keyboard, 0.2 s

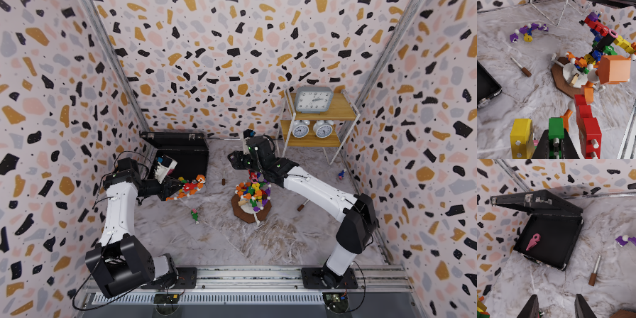R -8 609 512, -61 50 62, 79 48 39, 30. L -204 647 403, 75 51 43, 63 -33 -70, 11. Camera 879, 2 77 64, 100 -2 0

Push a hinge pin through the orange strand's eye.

R> a13 f20 w5 k1 e1 l2 L> a21 r3 s1 i1 q2 l1 x11
